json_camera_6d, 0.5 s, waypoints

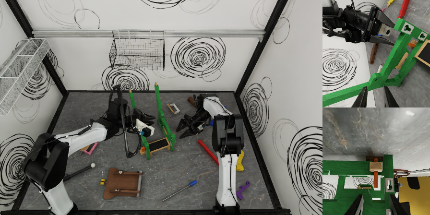R 96 132 941, -70 63 33, 38 73 -57, 37. L -44 60 876, 85 -1 52, -22 90 37, 26. Camera 897, 1 -64 -77
{"right": {"position": [0.096, 0.132, 0.941], "rotation": [0.603, 0.275, 0.749, 0.379, 0.728, -0.572], "gripper": 0.037}, "left": {"position": [-0.044, 0.060, 0.876], "rotation": [0.473, 0.427, -0.770, -0.218, 0.904, 0.367], "gripper": 0.026}}

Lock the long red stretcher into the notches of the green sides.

{"right": {"position": [0.154, 0.139, 0.923], "rotation": [0.456, -0.276, 0.846, 0.607, 0.792, -0.069], "gripper": 0.038}, "left": {"position": [-0.045, 0.060, 0.876], "rotation": [0.474, 0.426, -0.771, -0.218, 0.905, 0.366], "gripper": 0.026}}
